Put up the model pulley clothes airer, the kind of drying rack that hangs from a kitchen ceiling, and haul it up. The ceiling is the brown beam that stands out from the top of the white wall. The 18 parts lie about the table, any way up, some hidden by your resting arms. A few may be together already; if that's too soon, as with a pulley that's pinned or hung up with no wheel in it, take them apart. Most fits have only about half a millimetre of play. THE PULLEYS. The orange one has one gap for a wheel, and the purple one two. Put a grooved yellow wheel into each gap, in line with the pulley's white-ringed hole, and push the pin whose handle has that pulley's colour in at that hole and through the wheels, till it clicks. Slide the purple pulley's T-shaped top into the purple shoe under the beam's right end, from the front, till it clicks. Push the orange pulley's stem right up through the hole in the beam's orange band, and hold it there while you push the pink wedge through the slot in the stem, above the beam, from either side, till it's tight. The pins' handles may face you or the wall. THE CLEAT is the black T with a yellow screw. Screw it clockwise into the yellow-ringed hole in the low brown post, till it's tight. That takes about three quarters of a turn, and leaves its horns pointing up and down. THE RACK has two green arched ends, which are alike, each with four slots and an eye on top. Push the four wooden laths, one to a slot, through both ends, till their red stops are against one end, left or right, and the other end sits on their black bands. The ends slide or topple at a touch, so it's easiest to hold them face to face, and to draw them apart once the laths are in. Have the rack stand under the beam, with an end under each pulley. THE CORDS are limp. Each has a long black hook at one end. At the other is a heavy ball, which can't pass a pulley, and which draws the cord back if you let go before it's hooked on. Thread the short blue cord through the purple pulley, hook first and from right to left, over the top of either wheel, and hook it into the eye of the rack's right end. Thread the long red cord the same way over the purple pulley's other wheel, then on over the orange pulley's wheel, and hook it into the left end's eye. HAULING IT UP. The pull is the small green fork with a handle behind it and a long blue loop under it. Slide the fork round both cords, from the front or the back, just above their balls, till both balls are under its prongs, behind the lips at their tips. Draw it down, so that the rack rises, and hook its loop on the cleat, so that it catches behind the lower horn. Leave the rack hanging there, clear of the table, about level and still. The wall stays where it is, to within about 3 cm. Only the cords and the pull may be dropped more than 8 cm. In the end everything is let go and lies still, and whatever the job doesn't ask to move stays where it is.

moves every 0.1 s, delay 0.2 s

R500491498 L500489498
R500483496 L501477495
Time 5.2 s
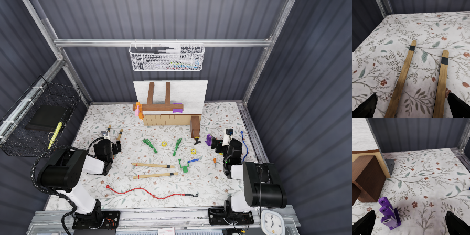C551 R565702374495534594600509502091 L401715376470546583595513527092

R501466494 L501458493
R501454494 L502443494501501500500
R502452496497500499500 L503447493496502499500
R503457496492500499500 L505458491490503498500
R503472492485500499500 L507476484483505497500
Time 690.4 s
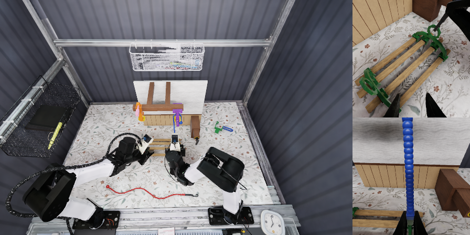C551 R500695368498514599600499502010 L468706357556561555571499429031

hold
hold
hold
hold
R499500499
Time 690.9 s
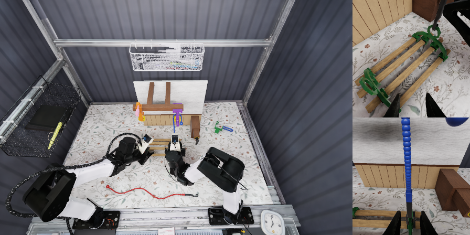C551 R500695368498514599600500502024 L468706357556561555571499429031

R499500495
R500499491
R501500492
R504501492
R506505491
R506506489
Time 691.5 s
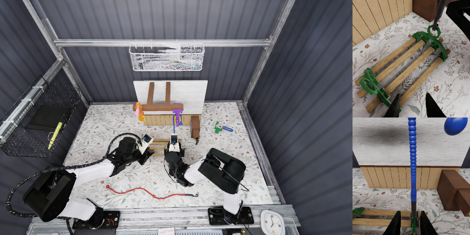C551 R498693366497512599600502503024 L468706357556561555571499429031

R506506489
R506505489
R507506491499502498500
R506506494499501497500
R506507496499501497500
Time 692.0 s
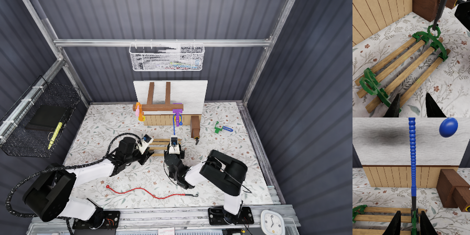C551 R498692363497512599600502503024 L468706357556561555571499429031

R506507498499501497500
R506507498499501497500
R506507498499501497500
R505505498
R503503499
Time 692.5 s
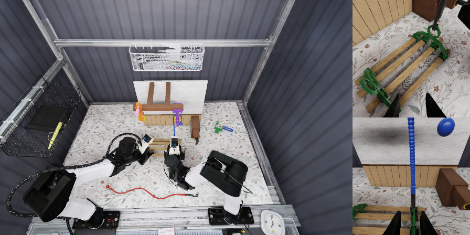C551 R499693362498513599600501502024 L468706357556561555571499429031

hold
hold
hold
R500499486
R501498472
R497497463496496496500
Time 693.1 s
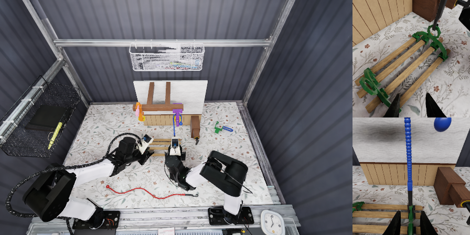C551 R500694361498513599600500502024 L468706357556561555571499429031

R495497464492494493500
R498501471488492488500
R501510475484491483500
R505518476481489479500
R505521475479487478500
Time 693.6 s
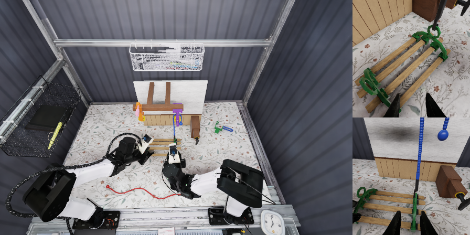C551 R498690348490520597599493511024 L468706357556561555571499429031

R505520473477485477500
R506520471475484476500
R505521469473482474500
R505522468471481472500
R505522466470480471500
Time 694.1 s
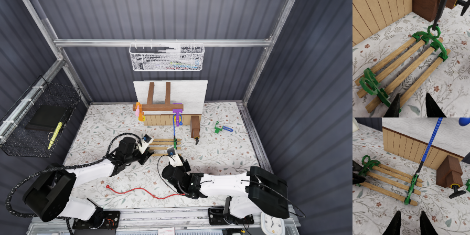C551 R501693339483546587591474531024 L468706357556561555571499429031

R507521464469479470500
R509520463469478469500
R511521462468477468500
R512523461468477467500
R514523460468477467500
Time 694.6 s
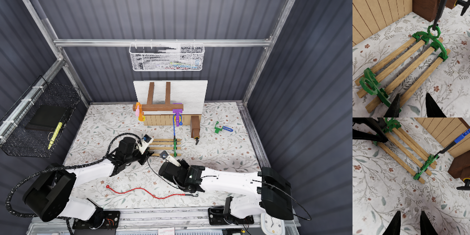C551 R500696328483576563570464562024 L468706357556561555571499429031

R515520460468478468500
R516517459468478468500
R516516459468478468500
R518516458468478467500
R521518457468478467500
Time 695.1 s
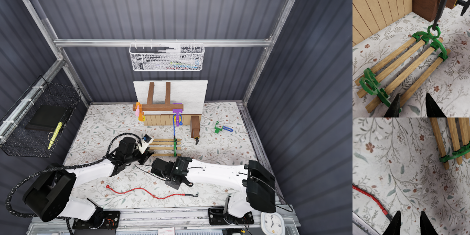C551 R501701317501595532538470588024 L468706357556561555571499429031

R523518457467478468500
R526525462472483473500
R527531469477488479500
R525530478484493485500
R524529483488496489500
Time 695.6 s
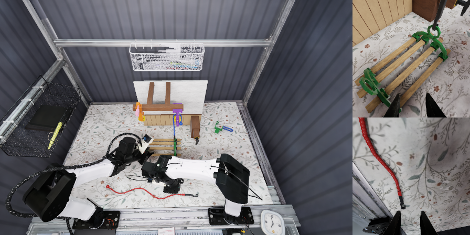C551 R503708308523597508512489599024 L468706357556561555571499429031

R516520488492498492500
R511512491493500494500
R509506492494500494500
R511505492494500493500
R512505491494500493500
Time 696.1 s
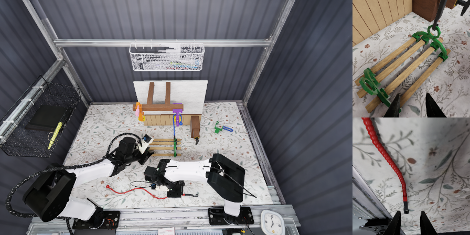C551 R507716306528596503507495600024 L468706357556561555571499429031

R512504491494501493500
R512503492494501493500
R511501493496500494500
R509499495497500496500
R506498497498500497500
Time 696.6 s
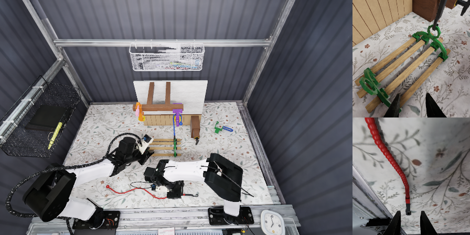C551 R508717304531595499507499600024 L468706357556561555571499429031

R504499499
hold
hold
hold
hold
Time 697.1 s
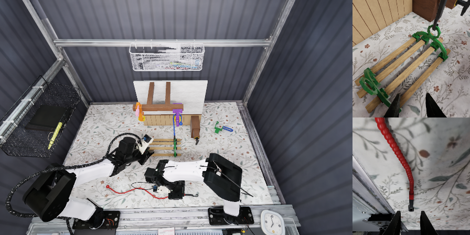C551 R509717303534594497506500600024 L468706357556561555571499429031

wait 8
R501504501
R503507501
R504512501
R504514501
R502513501502500502500
R500512502502500502500
R500512502502500502500
